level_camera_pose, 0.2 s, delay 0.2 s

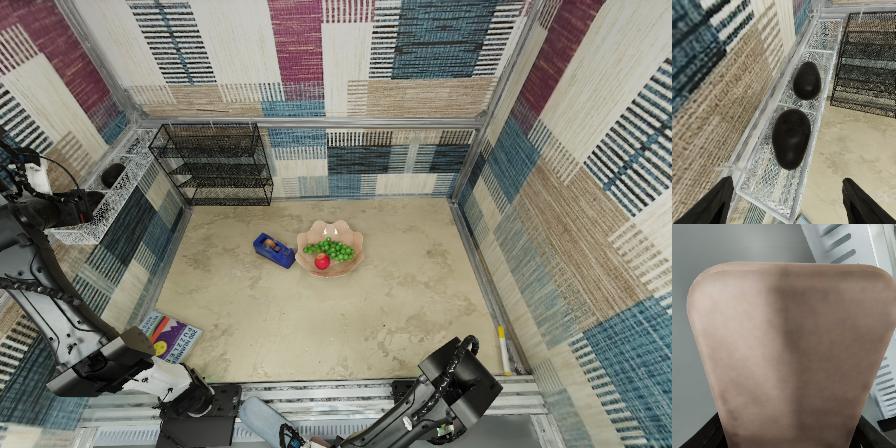R -5 826 -29, -1 100 -1, 49 2 87, 68. L -587 429 417, -39 51 77, 92 19 34, 77. Camera 895, -1 77 64, 100 1 0
R499707243499600499549502587068 L353607354461551577592519534077

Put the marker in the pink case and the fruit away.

R500698272501600500534500594061 L353607354461551577592519534079
